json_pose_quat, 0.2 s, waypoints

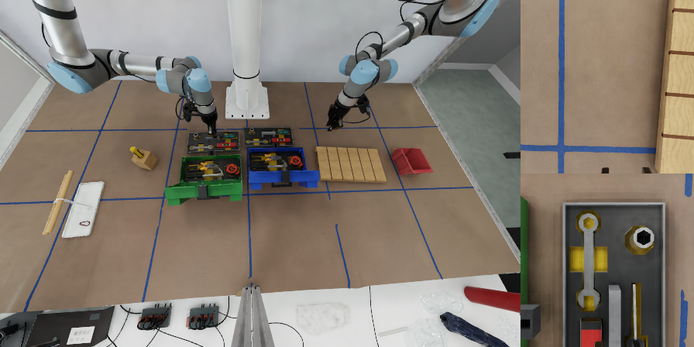R 290 -168 79, 0 0 -100, -100 -3 0, 30. L 291 419 124, 0 0 -100, 100 0 0, 31. Camera 856 -3 807, -42 7 -91, 6 100 5
{"right": {"position": [0.290, -0.168, 0.079], "rotation": [0.002, 0.717, -0.697, -0.001], "gripper": 0.030}, "left": {"position": [0.291, 0.419, 0.124], "rotation": [0.002, -0.707, -0.708, 0.000], "gripper": 0.031}}

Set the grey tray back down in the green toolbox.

{"right": {"position": [0.291, -0.183, 0.055], "gripper": 0.034}}
